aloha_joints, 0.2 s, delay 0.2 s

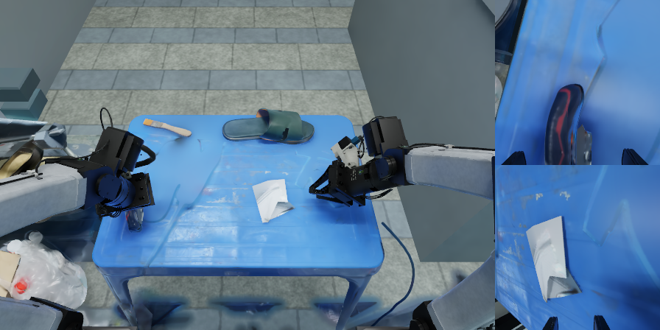R joints 9 94 46 -19 -37 24, 308 -157 56, 21 65 -73, -5 -74 -67, 25. L joints -18 81 41 -27 -13 -31, 293 256 54, 42 10 -90, 27 -96 1, 64. Camera -85 -1 692, 59 0 -81, 0 -100 0
[-0.306, 1.418, 0.708, -0.470, -0.226, -0.533, 0.70, 0.161, 1.647, 0.807, -0.336, -0.652, 0.419, 0.27]

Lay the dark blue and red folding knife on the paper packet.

[-0.294, 1.495, 0.625, -0.345, -0.229, -0.539, 0.70, 0.032, 1.487, 0.841, -0.614, -0.594, 0.189, 0.28]
